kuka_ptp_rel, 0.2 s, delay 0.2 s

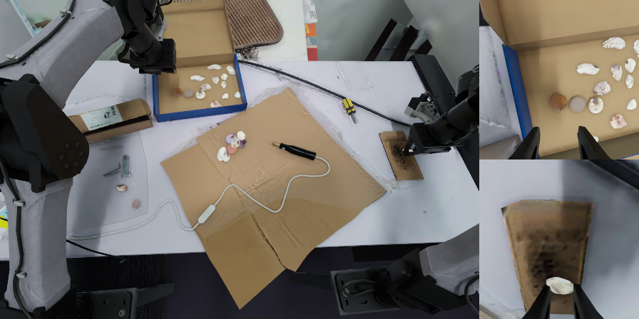R joints -31 113 77 -53 1 -31, 309 -491 30, 1 0 -100, 0 -100 0, 23. L joints -16 142 138 -62 1 -12, 554 153 103, 38 -11 -92, -10 -99 8, 40. Camera 61 7 564, 42 -6 -90, -7 -100 3

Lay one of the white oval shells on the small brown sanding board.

R: PTP_REL {A1 -0.05, A2 0.15, A3 0.16, A4 -0.05, A5 0.00, A6 -0.09}
R: GRIP(21.1)
L: GRIP(38.9)
